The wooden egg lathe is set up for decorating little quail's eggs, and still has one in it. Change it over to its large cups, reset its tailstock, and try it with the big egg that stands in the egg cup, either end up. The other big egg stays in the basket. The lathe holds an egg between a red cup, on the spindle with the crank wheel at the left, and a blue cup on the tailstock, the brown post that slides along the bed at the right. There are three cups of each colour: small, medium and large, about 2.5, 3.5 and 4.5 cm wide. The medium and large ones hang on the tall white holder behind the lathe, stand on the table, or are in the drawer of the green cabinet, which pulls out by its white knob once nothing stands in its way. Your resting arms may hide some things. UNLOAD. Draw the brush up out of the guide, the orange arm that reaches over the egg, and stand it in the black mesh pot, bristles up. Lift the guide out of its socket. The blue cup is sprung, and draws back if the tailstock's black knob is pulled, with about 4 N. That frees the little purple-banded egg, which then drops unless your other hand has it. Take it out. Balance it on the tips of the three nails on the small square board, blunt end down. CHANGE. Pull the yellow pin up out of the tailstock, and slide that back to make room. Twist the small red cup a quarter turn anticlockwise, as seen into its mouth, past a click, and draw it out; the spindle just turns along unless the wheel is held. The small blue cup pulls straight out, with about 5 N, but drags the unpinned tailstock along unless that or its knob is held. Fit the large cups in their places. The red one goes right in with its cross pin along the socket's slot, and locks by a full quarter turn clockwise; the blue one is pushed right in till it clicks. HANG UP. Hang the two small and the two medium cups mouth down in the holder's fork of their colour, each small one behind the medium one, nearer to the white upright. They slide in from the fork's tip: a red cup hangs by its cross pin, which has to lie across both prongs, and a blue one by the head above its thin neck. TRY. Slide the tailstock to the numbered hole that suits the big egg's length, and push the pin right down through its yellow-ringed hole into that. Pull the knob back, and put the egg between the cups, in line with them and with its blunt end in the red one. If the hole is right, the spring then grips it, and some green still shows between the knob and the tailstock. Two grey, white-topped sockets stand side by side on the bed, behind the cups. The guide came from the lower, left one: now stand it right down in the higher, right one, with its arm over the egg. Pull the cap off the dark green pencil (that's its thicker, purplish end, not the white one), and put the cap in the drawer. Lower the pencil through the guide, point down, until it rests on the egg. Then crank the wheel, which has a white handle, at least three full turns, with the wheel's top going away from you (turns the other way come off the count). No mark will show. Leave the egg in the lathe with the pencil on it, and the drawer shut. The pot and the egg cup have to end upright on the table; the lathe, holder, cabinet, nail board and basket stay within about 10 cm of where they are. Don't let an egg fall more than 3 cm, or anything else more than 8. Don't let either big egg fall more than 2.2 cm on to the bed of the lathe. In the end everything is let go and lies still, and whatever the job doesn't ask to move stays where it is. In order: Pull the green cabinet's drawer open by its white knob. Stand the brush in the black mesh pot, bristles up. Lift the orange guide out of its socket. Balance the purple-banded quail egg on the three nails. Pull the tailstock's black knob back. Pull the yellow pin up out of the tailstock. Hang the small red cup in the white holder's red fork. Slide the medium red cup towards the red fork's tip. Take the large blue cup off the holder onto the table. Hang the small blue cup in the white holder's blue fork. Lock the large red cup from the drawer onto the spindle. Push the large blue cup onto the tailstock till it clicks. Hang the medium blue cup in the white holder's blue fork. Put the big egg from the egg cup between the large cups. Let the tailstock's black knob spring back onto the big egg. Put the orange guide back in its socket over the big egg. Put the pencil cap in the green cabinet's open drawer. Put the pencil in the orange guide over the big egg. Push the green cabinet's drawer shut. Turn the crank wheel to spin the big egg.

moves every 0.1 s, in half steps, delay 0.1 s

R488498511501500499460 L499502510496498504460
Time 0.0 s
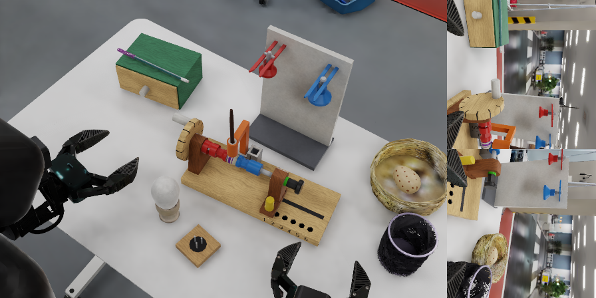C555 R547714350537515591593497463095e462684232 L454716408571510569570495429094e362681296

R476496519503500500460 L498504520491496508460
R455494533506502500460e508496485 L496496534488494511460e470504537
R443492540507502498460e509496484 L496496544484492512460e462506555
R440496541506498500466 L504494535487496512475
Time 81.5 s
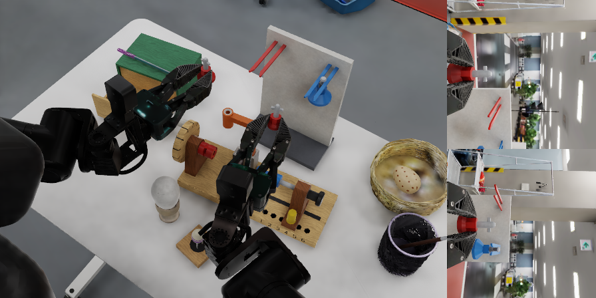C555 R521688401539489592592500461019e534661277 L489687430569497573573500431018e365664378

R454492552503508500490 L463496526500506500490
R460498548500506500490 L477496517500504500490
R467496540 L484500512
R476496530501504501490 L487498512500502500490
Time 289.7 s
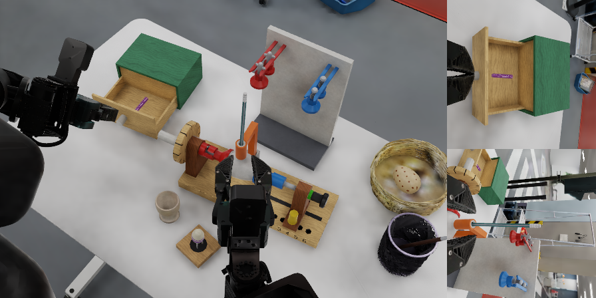C555 R510693376498516599600502501031e537655236 L440725432529575559590500456000e344638382

R527538449504488498500 L504522504
R523528459503490500500 L503520500
R519524466503492500500 L503512503
R515518474503494500500e492500485 L501510501
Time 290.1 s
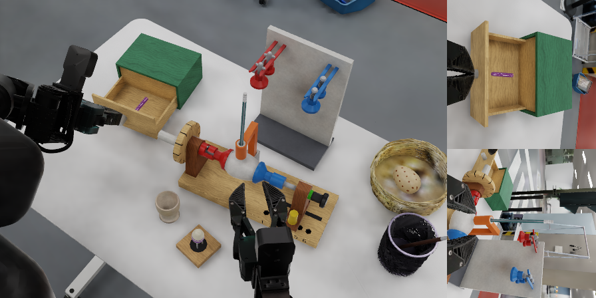C555 R513698368490513599600502510031e537651230 L441727433529574561590500456000e345641382

R511518478501494499500 L501510501
R510510485 L503508500
R511506488503498500500 L501506499
R508506488503496500500 L500506497
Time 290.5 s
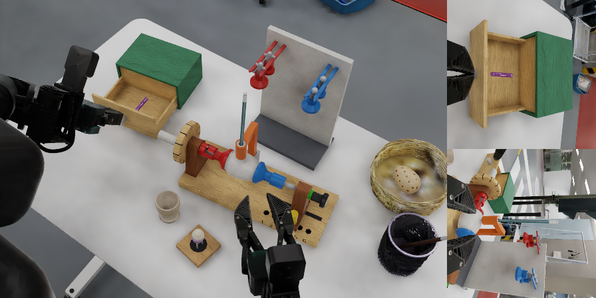C555 R515700365487511599599501513031e536651228 L441728434529574561590500457000e346641382

R509510487 L500506497
R508508488503496500500 L500506497
R508508488 L500504497
R505508494
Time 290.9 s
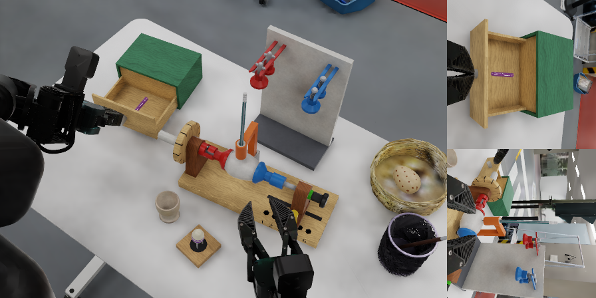C555 R516701362484510598599501516031e536651228 L441728433529574560590500456000e346641382

hold
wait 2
L505500510
L508500518
L516498533
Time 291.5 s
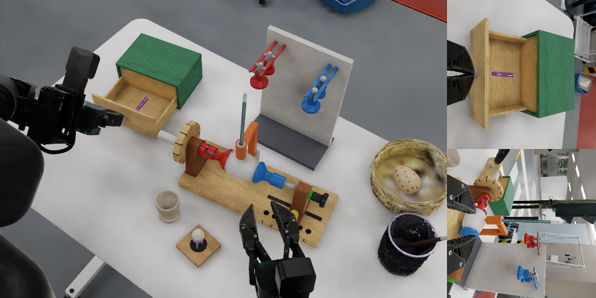C555 R516702362484510598599501516031e536651228 L442729435529575560590500456000e348642383

L521494543
L528492559
L531492567
L523490550
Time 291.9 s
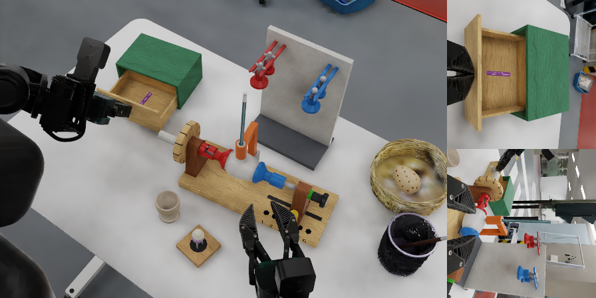C555 R516702362484510598599501516031e536651228 L446730444529575560590500456000e352643385

L518490543
L520494541
L521492545
L516492536
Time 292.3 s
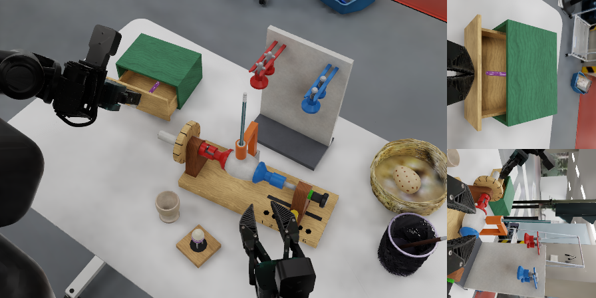C555 R516702362484510598599501516031e536651228 L450730452529574560590500456000e357645387

L512492529
L510492525
L510492522
L510494519
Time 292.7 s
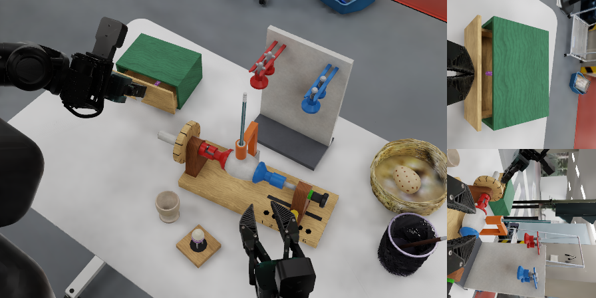C555 R516702362484510598599501516031e536651228 L452729455529574560590501456000e360645388

L508494518
L507494514
L507492514
L507492517
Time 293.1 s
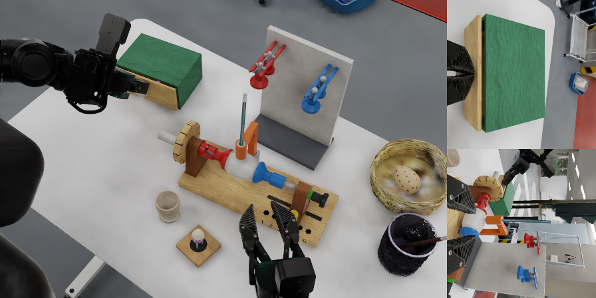C555 R516702362484510598599501516031e536651228 L453730458529575560590500456000e362646388

L505492512
L503494508
L502492507
L502492507
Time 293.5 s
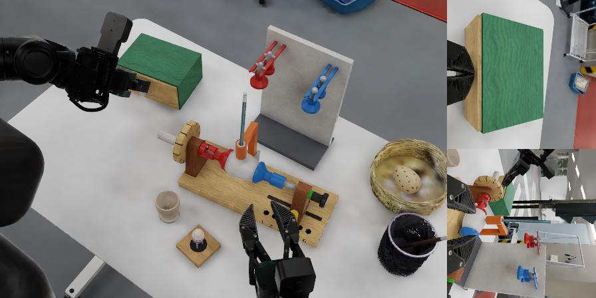C555 R516702362484510598599501516031e536651228 L453730458529575560590500456000e362645389

L502492507
L502492507
L503492505
L503492505
L502492507
L497488497
L494486489
L488482471499504499540
L485486457499510499540
L490482457501520496534
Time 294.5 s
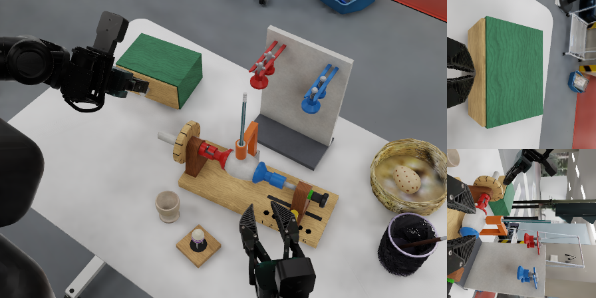C555 R516702362484510598599501516031e536651228 L452726453533574559587499452030e357643388

L500484457501528496515
L500488460501534496500
L505488464502538494500
L502488467502538494500
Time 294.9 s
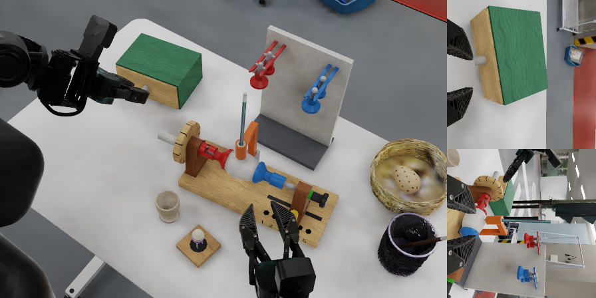C555 R516702362484510598599501516031e536651228 L453723446549571551575496434039e350639386

L504488466502536494500
L504486469502536494500
L505486467502536494500
L504486469502536494500
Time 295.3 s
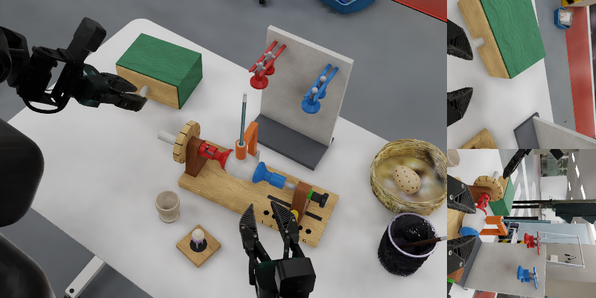C555 R516702362484510598599501516031e536651228 L455720439564568537554495416039e345635384

L505486467502538494500
L504486471502536494500
L501486474504536493500
L503486473504536493500
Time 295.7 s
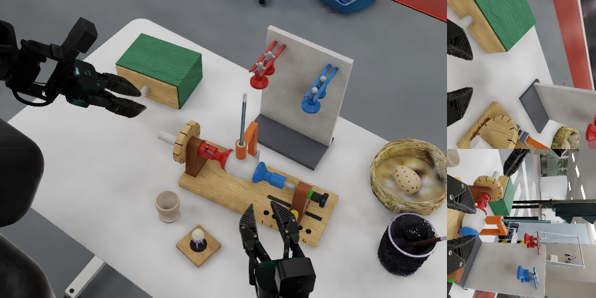C555 R516702362484510598599501516031e536651228 L457717432576563518527494404039e343633383

L501488474502534494500
L504486474502534494500
L505486473502536494500
L507486471502538494500
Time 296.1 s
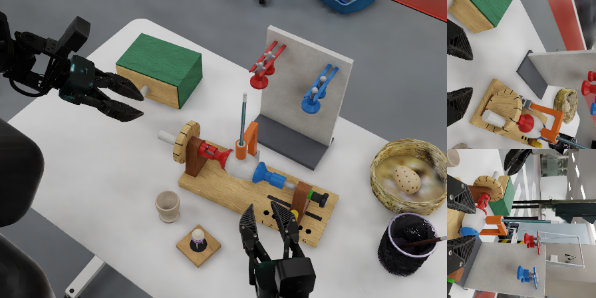C555 R516702362484510598599501516031e536651228 L458714425580559497501495400039e344633384

L508486473504536493500e513522503
L508488473504536493500e516524503
L507488471501536493500
L508490473501534493500
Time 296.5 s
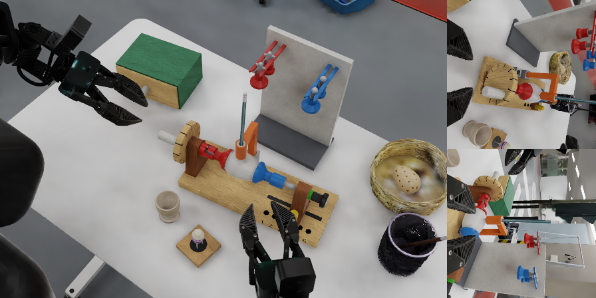C555 R516702362484510598599501516031e536651228 L459712418579556475473497404039e347637385

L513488477504532493500
L508492488504518496500
L511498494501508499500
L512504489500508497500
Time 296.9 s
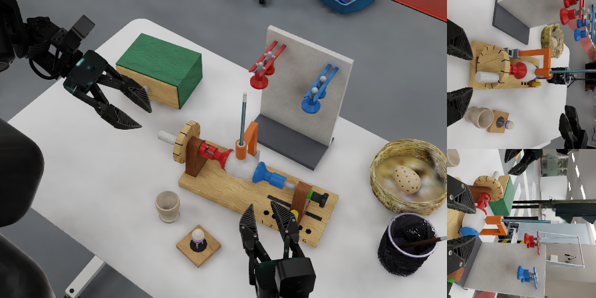C555 R516702362484510598599501516031e536651228 L462710414577553464457500410039e352640386

L516504488500508497500
L511506491500506500500
L507504493
L508504497
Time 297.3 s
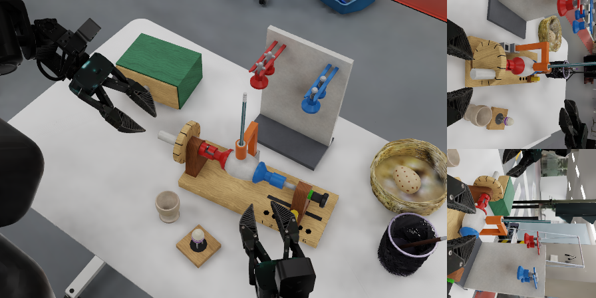C555 R516702362484510598599501516031e536651228 L464711412576553461454500411039e354641387

L510506495
L511508494
L508506494
L504504496
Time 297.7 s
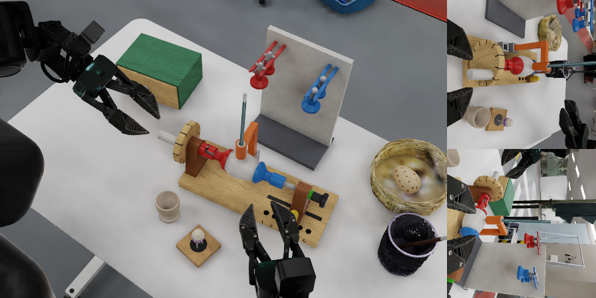C555 R516702362484510598599501516031e536651228 L465712411576553461454500411039e355642387

hold
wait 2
L507508495
L515512492
L518516489
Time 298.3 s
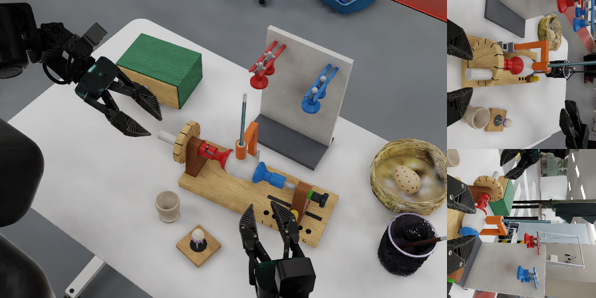C555 R516702362484510598599501516031e536651228 L468713410576553461454500411039e356643387

L515516492
L514514493
L510510495
L508510497
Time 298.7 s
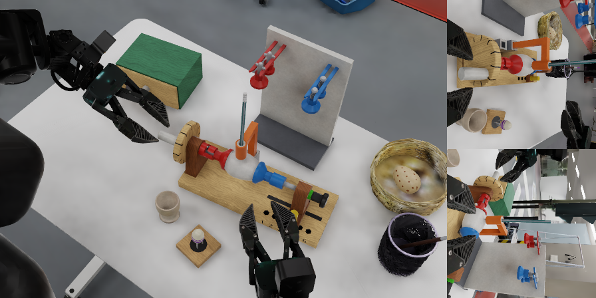C555 R516702362484510598599501516031e536651228 L470715409576553461454500411039e358644388

L508510497
L510510495
L505508497
L501506499
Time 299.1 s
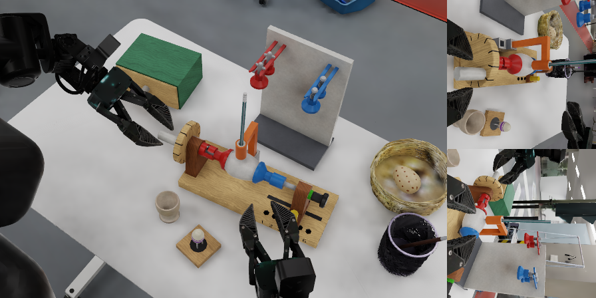C555 R516702362484510598599501516031e536651228 L472716408576553461454500411039e359645388

L501506501
L501504501500500500460
L500502500500500500460
L499502501500500500469
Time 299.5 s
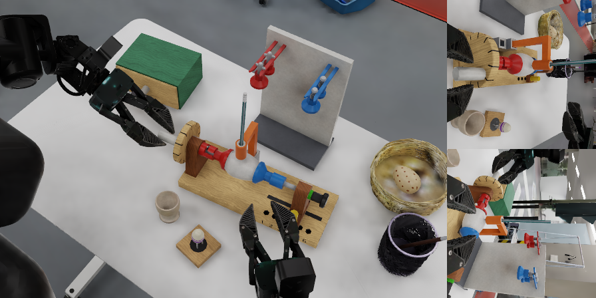C555 R516702362484510598599501516031e536651228 L472717408575553461454500411018e360646388

L499502501500500500482
L499502501500500500482
L500500500500500500482
L499500501
